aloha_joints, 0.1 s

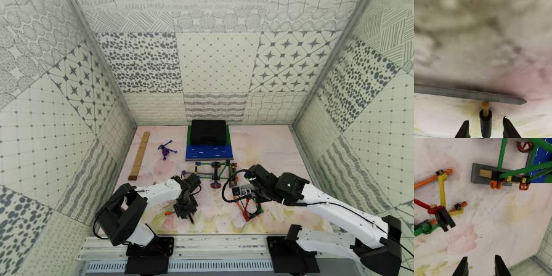R joints 53 64 60 -63 20 -50, 197 -148 192, 48 7 -88, 87 12 48, 25. L joints -40 87 41 -48 14 -68, 128 145 19, -23 -14 -96, 49 -87 1, 32. Camera -99 53 877, 64 0 -77, -1 -100 -1
[-0.702, 1.517, 0.713, -0.835, 0.242, -1.194, 0.35, 0.919, 1.118, 1.044, -1.096, 0.352, -0.868, 0.27]

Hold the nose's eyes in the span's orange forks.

[-0.704, 1.537, 0.716, -0.827, 0.243, -1.217, 0.35, 0.919, 1.118, 1.044, -1.096, 0.352, -0.868, 0.27]
